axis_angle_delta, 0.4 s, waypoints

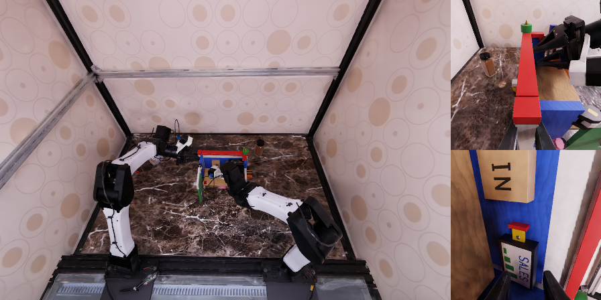R 387 -100 177, 92 -2 -40, 40 -1 92, 34. L 423 73 192, -1 -96 -27, -100 2 0, 20. Camera -121 -72 885, 64 2 -77, 2 -100 -1

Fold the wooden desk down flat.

right position: 0.2 0.6 -1.5; rotation: -0.28 0.68 0.67 2.1; gripper: 3.4
left position: 0.0 0.0 0.0; rotation: 0.17 0.22 0.96 0.1; gripper: 0.0
